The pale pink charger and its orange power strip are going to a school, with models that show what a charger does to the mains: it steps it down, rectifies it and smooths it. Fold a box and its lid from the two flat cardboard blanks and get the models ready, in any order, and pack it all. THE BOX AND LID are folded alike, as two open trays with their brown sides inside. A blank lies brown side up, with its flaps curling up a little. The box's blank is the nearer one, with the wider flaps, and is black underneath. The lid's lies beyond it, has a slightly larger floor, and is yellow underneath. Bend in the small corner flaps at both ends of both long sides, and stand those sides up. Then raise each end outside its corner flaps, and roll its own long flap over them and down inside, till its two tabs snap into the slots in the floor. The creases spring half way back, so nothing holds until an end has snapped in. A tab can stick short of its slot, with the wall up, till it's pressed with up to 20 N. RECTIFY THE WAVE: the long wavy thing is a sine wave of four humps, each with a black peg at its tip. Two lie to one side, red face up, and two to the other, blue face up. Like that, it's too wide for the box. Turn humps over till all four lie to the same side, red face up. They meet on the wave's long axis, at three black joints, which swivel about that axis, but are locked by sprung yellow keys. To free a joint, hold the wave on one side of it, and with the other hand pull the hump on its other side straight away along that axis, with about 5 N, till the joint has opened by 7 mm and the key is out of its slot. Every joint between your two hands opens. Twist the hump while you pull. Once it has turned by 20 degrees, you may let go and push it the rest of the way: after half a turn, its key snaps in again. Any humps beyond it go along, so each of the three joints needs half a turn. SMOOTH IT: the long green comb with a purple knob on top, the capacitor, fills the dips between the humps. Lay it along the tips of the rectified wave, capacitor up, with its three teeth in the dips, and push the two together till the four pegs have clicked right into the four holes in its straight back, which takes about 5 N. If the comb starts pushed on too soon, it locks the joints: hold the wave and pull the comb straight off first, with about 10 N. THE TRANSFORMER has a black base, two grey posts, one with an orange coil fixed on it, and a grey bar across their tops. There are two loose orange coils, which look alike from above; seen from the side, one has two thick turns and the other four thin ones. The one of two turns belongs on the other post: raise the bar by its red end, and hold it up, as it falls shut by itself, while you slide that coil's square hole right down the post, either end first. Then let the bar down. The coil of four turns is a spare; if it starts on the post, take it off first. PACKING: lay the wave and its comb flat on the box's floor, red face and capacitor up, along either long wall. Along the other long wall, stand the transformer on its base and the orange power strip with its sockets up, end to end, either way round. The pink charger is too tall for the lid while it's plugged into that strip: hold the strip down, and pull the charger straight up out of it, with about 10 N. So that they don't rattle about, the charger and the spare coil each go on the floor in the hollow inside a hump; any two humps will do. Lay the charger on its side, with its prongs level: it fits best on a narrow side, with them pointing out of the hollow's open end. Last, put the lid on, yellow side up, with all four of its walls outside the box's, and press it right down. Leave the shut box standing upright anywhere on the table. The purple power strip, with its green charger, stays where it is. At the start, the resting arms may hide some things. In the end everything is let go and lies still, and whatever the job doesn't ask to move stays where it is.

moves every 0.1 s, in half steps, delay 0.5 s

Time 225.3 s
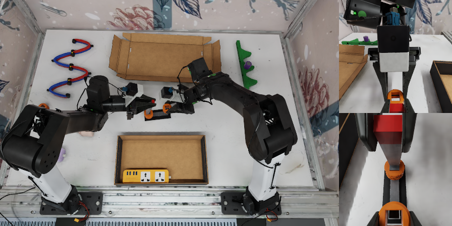C568 R497702338426567490486500599033 L488684337598516512513501401016

R501520494
R503516495
R503518495
R504522493
R504526491
R504530491
R504534491497502497500
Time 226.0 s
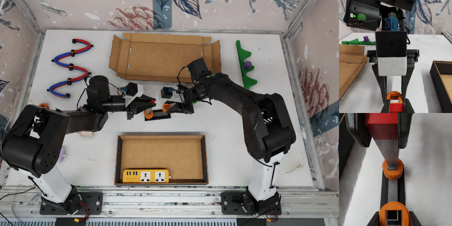C568 R497703339426567490486499599033 L488684337598516512513501401016

R507536489
R509536488495500497500
R510536486495500495500
R512536485494500492500
R512536485494500492500
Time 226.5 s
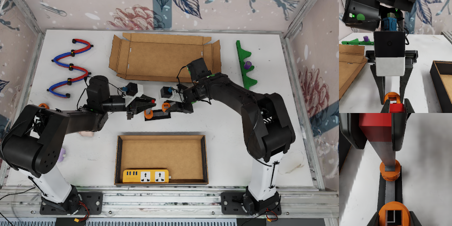C568 R496703340425566491486498599033 L488684337598516512513501401016

R512536485494500492500
R512536485494500492500
R512536485494500492500
R512536485494500492500
R512536485494500492500
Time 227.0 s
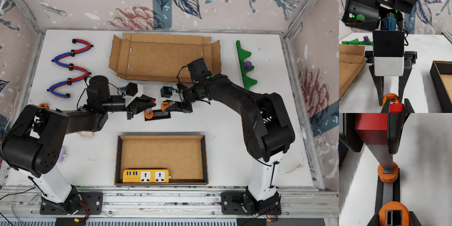C568 R496703340424564492486496599033 L488684337598516512513501401016

R512536485492502492500
R514534485492502490500
R514534485492502490500
R514534485492502490500
R514518485492502490500
R516500486493502488500
R516490486493502488500
R516478486493502488500
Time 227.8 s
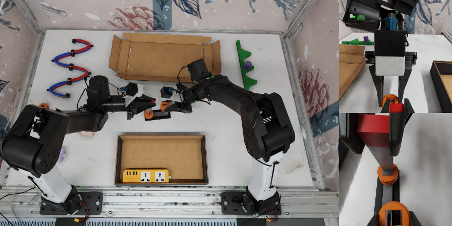C568 R495703340423563492486495599033 L488684337598516513513501401016

R514470487494502490500
R513460491496502493500
R510460492
R505460497502500499500
R511460499
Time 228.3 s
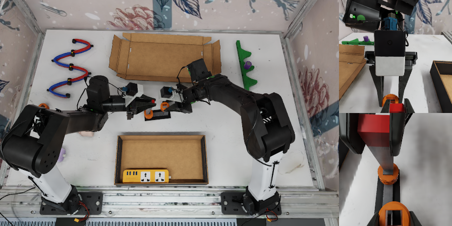C568 R495703340423564492486496599033 L488684337598516513513501401016

R515462498
R525466498504498501500
R530470495
R534474496
R533474498
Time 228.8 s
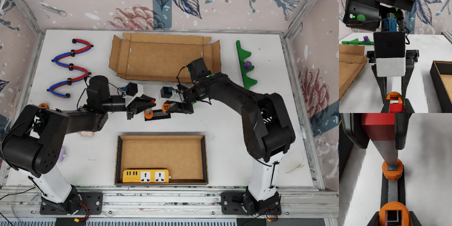C568 R497703339426567490487501599033 L488684337598516513513501401016

R530476497
R529476499
R529478499500502500500
R529478499
R521476499
